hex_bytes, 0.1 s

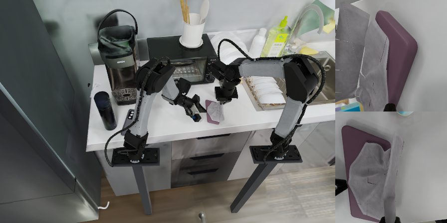R 268 814 736, 0 99 14, 100 0 0, 8. L 190 884 744, 85 53 -2, -52 83 -20, 0. Camera 902, 0 77 64, 100 0 0

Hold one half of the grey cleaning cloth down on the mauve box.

800800800800800800F4D800800800800800800FFF
